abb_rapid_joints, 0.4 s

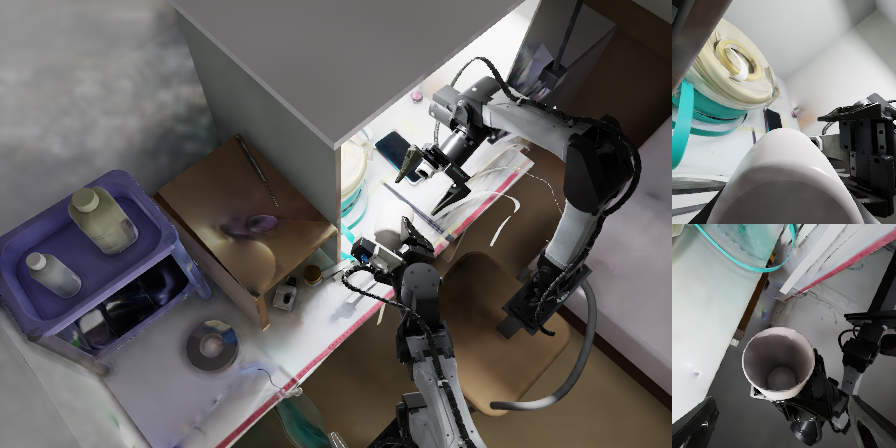R joints -3 100 79 -80 -66 50, 297 -71 210, -3 92 -39, -88 -21 -42, 93. L joints -36 50 22 15 -1 -51, 273 21 208, 81 -54 -22, -21 -63 75, 64. Camera 31 398 1131, 32 -30 -90, -68 -73 0
T_ROB_R: MoveAbsJ [-2.8,100.1,79.1,-80.2,-66.3,50.5], vmax, fine, tool0;
T_ROB_R: g_MoveTo 93.2;
T_ROB_L: MoveAbsJ [-35.5,50.5,22.1,15.4,-1.5,-50.7], vmax, fine, tool0;
T_ROB_L: g_MoveTo 64.0;

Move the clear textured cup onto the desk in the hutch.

T_ROB_R: MoveAbsJ [6.3,94.9,72.7,-55.1,-65.7,73.7], vmax, fine, tool0;
T_ROB_L: MoveAbsJ [-35.5,50.5,22.1,15.2,-1.5,-50.7], vmax, fine, tool0;
T_ROB_L: g_MoveTo 60.0;
